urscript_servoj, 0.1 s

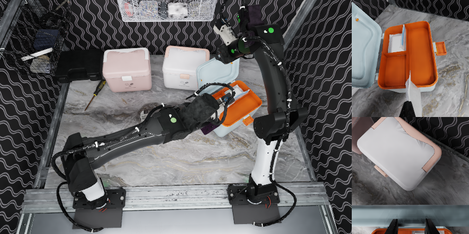R joints 11 120 141 -77 -13 -18, 477 -178 295, 49 32 -81, 54 -84 -1, 31. L joints -64 99 89 -27 -12 7, 250 -137 251, 52 -61 -60, -84 -50 -22, 1. Camera -99 17 897, 46 -2 -89, -3 -100 1
servoj([0.1882, 2.0911, 2.4630, -1.3485, -0.2230, -0.3165]) # right
rq_move(174) # right
servoj([-1.1249, 1.7321, 1.5570, -0.4736, -0.2144, 0.1198]) # left
rq_move(253) # left

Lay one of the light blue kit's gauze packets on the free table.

servoj([0.1876, 2.0864, 2.4518, -1.3251, -0.2332, -0.3187]) # right
rq_move(183) # right
servoj([-1.1080, 1.6417, 1.5123, -0.4948, -0.1705, 0.0550]) # left
rq_move(255) # left
